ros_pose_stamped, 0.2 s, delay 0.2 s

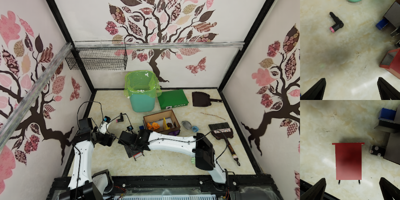R 178 143 113, 31 17 -93, 47 -88 -1, 88. L 245 316 133, 52 -25 -82, -43 -90 0, 85. Camera -124 62 889, 64 0 -76, -2 -100 -1
right_pose: {position: {x: 0.1784, y: 0.1426, z: 0.1125}, orientation: {x: -0.953, y: -0.240, z: -0.177, w: 0.047}}
right_gripper: {position: 0.0877}
left_pose: {position: {x: 0.2452, y: 0.3163, z: 0.1331}, orientation: {x: 0.929, y: -0.212, z: 0.295, w: 0.065}}
left_gripper: {position: 0.0851}

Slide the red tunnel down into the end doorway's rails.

right_pose: {position: {x: 0.1789, y: 0.1539, z: 0.0998}, orientation: {x: -0.952, y: -0.248, z: -0.173, w: 0.047}}
left_pose: {position: {x: 0.2452, y: 0.3161, z: 0.1332}, orientation: {x: 0.929, y: -0.212, z: 0.296, w: 0.066}}
left_gripper: {position: 0.0855}
